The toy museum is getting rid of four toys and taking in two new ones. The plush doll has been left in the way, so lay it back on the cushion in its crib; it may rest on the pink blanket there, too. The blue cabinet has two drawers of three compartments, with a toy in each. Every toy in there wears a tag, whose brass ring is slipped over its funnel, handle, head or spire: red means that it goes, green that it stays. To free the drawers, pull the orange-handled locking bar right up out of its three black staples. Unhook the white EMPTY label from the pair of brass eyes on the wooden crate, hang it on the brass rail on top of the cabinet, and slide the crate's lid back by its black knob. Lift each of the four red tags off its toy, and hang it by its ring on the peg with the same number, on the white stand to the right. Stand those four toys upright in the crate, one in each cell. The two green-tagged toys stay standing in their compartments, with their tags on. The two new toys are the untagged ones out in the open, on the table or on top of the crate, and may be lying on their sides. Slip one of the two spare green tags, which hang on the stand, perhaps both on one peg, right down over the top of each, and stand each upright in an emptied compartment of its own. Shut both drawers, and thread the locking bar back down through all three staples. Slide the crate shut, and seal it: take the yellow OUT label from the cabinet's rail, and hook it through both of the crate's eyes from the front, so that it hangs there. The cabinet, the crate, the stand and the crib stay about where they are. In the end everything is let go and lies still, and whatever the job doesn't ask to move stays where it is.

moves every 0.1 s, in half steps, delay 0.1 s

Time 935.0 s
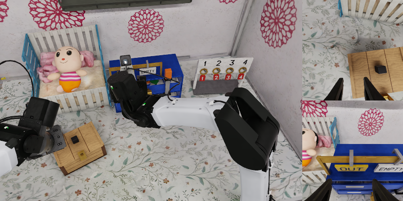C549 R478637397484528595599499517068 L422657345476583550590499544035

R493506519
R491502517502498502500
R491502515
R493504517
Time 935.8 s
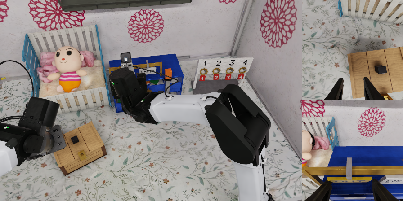C549 R477639402484528595599499517068 L422657345476583550590499544035

R496502499
R496502499
R496502499
R496502499
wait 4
R500500500500500500475
R500500500500500500475
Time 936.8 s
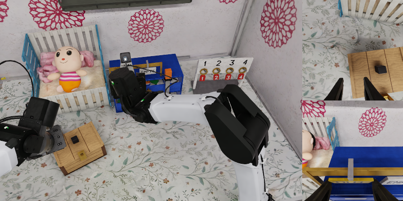C549 R477639402484528595599500517063 L422657345476583550590499544035

R500500500500500500487
R500500500500500500488
R500500500500500500488
R500500500500500500488
R502500498
R505500497498500498490
R505496497
R505492495
R503486496
R502482498
R502482498
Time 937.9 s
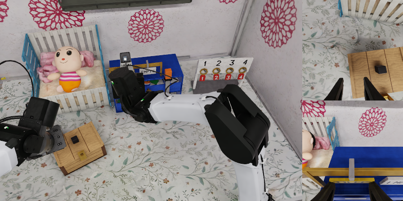C549 R476639402484528595599499517057 L422657345476583550590499544035

R505488497
R505488497
R505488497
R505488497
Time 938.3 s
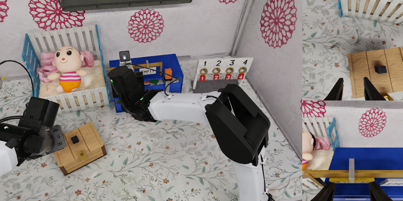C549 R476638402484528595599499517057 L422657345476583550590499544035

R505490497
R505488497
R503488496
R503486496
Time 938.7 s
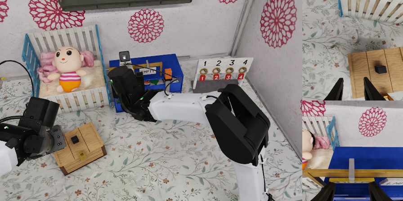C549 R476639402484529594599498517057 L422657345476583550590499544035

R502484498
R502484498
R500486498
R500492500
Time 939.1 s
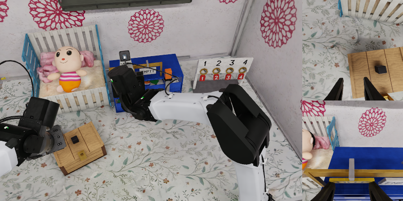C549 R477638402484529594599498517057 L422657345476583550590499544035

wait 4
R501514494
R502524488499500496490
R502524480
R506522477
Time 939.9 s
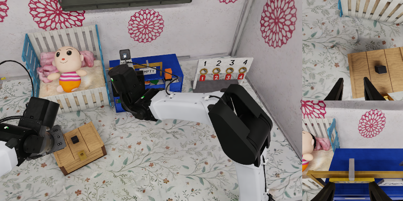C549 R477637402484529594599499517057 L422657345476583550590499544035

R503516472497500495490
R502508476
R507496481500502500490
R508492479500502502490
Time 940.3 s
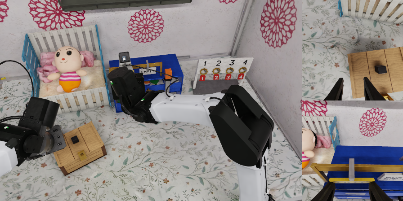C549 R476637400483529594598498518057 L422657345476583550590499544035

R509498483
R508508487
R508520489
R508526491497502495490
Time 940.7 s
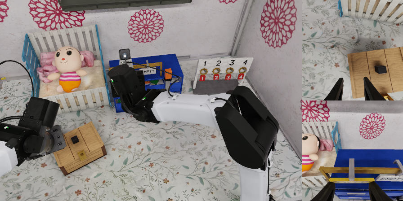C549 R477633399482527595598500519057 L422657345476583550590499544035

R508526491497502495490
R508524491497502495490
R505518493
R503508496
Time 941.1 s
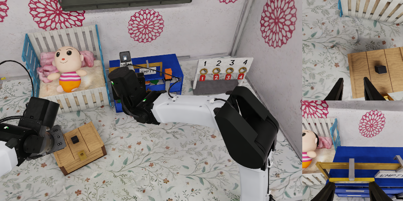C549 R477636398483529594598498518057 L422657345476583550590499544035

R502504498
hold
hold
hold
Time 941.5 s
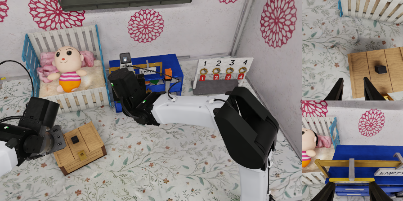C549 R478636397484529594598498518057 L422657345476583550590499544035

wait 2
R495504471500500502490 L473492491502506500500
R492506442501498504490 L446484482504512501500
R492504444 L450484483504514501500
R486506443501496504490 L460482487506520503500
R485512447501496504490 L465488490504524503500
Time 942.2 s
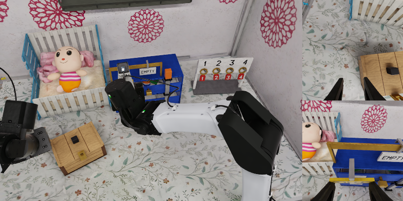C549 R476639388481530593598498521057 L412653342476582553590498543035

R485524438497496504490 L458490486504524503500
R478532427496494499490 L451484487506522503500
R480532427496494499490 L455482490508524503500
R486536429494494497490 L455484492508524503500
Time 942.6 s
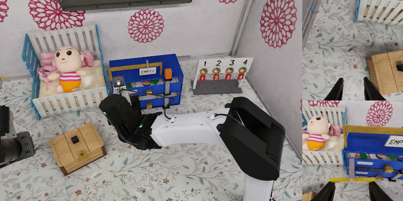C549 R472644376476532592597497526057 L402651338478580555592499539035

R496528455 L476490500506522503500
R494532456495498495490 L497494508504520503500
R492540454495498495490 L512496514504518501500
R487552439493494493490 L512496514504514501500
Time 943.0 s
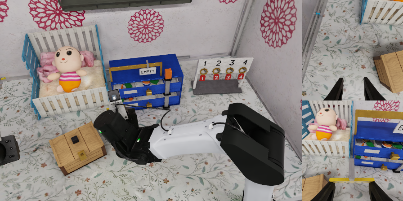C549 R470648368474534590596497529057 L397651336479580556594500535035

R489550447494496491490 L510496514504510499500
R489552449494496491490 L508496512504508499500
R489556445494496491490 L506496511504506499500
R487568435494492489490 L505498509
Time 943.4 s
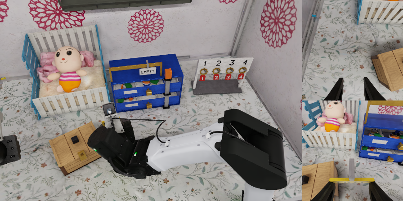C549 R466652357469536588594498534057 L399650337482579558595499531035

R492562452494496489490 L501500504
R492566454494496489490
R488566451494496489490
R485572438494492489490
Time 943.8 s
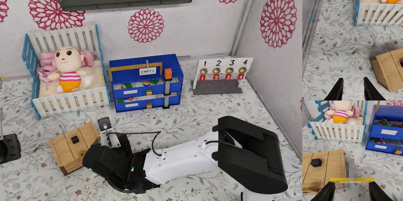C549 R463657348465538585592499539057 L399650338483578560595499530035

R474574430492488488490
R467570435490488490490
R460566440489488492490
R463552457491490494490
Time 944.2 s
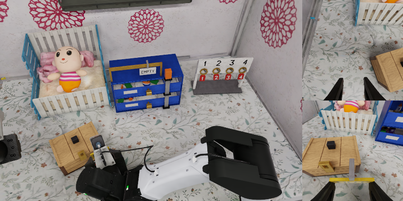C549 R459663337459542581589499545057 L399650338483579559595499530035

R455550457491490496490
R454554459491490496490
R450558459491488496490
R456560462491488494490
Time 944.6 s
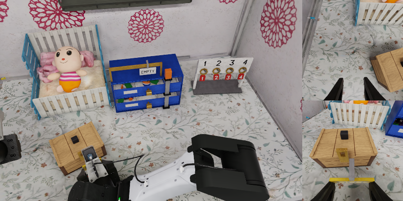C549 R453669329455545577586501550057 L399650337483579559595499530035

R468546474492492497490
R474526497496496497490
R481514515
R482512523501500496490
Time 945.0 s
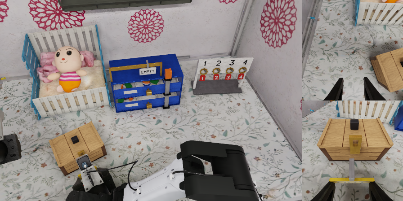C549 R450672326453546575585501553057 L399650337483579559595499530035

R484514524
R487514528
R490518525501500494490
R490520523501500492490
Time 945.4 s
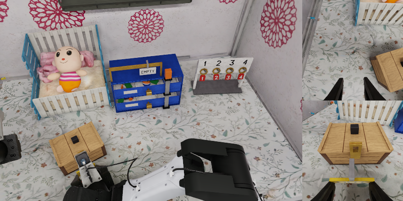C549 R449671329453546576585501552057 L399650337483579559595499530035

R492520523501500494490
R492522523499500494490
R493522519499500494490
R492524513499500494490
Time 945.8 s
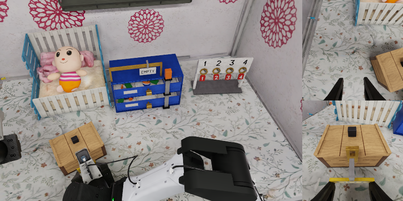C549 R450670331454545576586501551057 L399650337483579559595499530035

R490524508499498494490
R490524508499498494490
R490524508499498494490
R493520507499500494490
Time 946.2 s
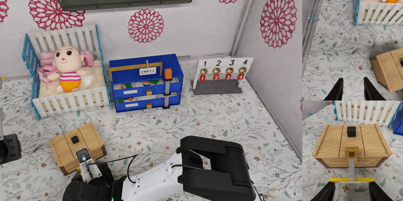C549 R449671331454546576586500551057 L399650337483579559595499530035

R495510505
hold
hold
R506504501
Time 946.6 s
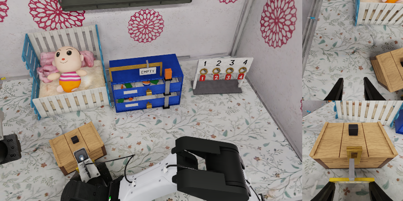C549 R448673332455547576586499552057 L399650337483579559595499530035

R506504501
R504504501
R504502501
hold
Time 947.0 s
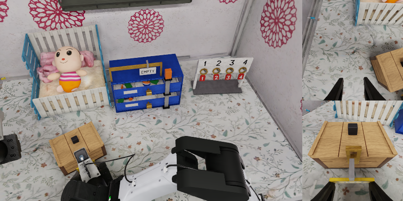C549 R448673332455547576586498552057 L399650337483579559595499530035

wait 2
R500500502
R497502506
R494502509500498500490
R492502511
R490502510
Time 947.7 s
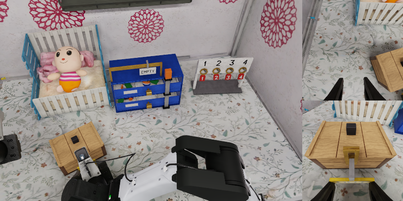C549 R449674334456548576586497551057 L399650337483579559595499530035

R488502510
R487498506
R487496502499498506490
R488492500499498506490
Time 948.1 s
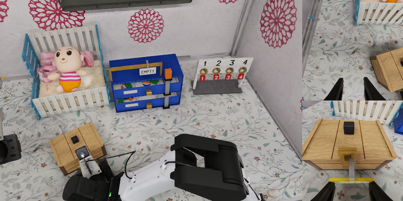C549 R449675335456549576586496552057 L399650337483579559595499530035

R488492500499498506490
R488492500499498506490
R487492502499498506490
R489492502501500506490
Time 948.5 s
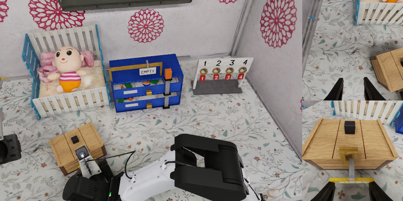C549 R449675335456549575585496552057 L399650337483579559595499530035

R489492502501500506490
R489492502501500506490
R491492503
R494492501
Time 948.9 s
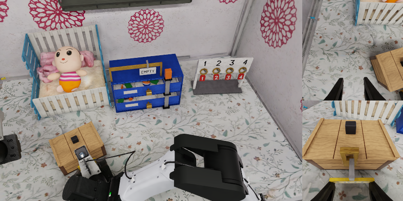C549 R448675335455548575585498553057 L399650337483579559595499530035

R496492501
R498494502
R498494502
R498494502
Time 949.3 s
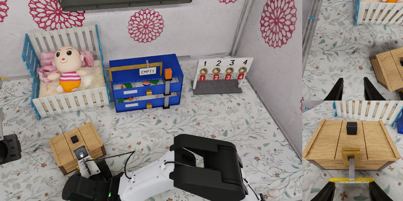C549 R447675334454548575585498553057 L399650337483579559595499530035

R500496502
hold
hold
R508506499
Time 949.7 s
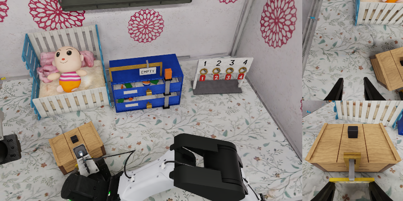C549 R446673335453546575585501552057 L399650337483579559595499530035

R511512496499500494490
R511510496499500494490
R511510496499500494490
R511510496499500494490
R511510496499500494490
R509510497
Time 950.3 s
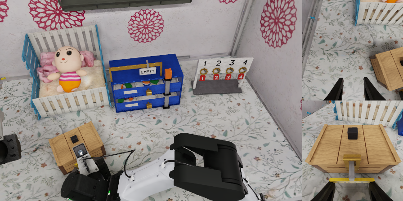C549 R446673335453547575585501552057 L399650337483579559595499530035

R509506497
R506504499
R504502499
hold
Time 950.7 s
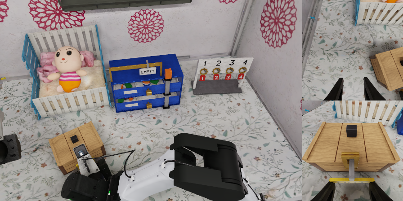C549 R447674335454548575585499552057 L399650337483579559595499530035

hold
R506506499501500496490
R510508500501500494490
R505506505
R501506508
R498506510501502494490
R494506513
R491506517
R488504520
R489504518
R489504516
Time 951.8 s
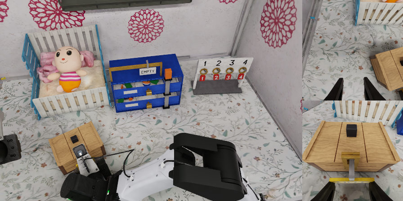C549 R447674336455548575585498552057 L399650337483579559595499530035

R487502514500502502490
R485500514
R485504514499502504490
R485508514
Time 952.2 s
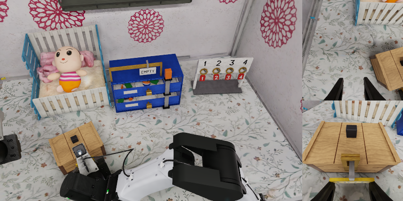C549 R447674336456549575585497552057 L399650337483579559595499530035

R485512514
R485516514
R486514512
R488514512
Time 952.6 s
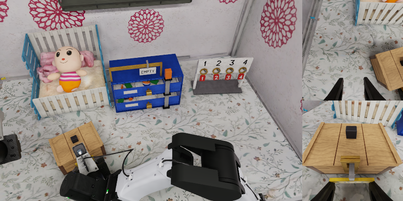C549 R446674337455548576586498552057 L399650337483579559595499530035

R488514510
R488514508
R490514508
R488508508
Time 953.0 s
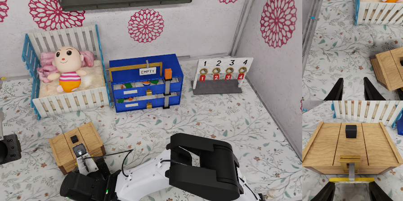C549 R446675337456548576586498551057 L399650337483579559595499530035

R488504508
R491502505
R494502499
R496502497
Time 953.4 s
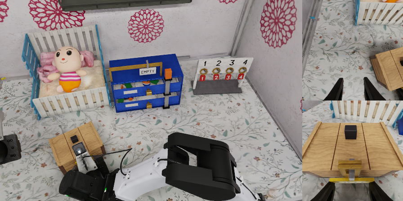C549 R445676338456548576586499551057 L399650337483579559595499530035

R496502497
R496502497
R496502497
R498502498
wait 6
R500502498500500500516
R502502498500500500516
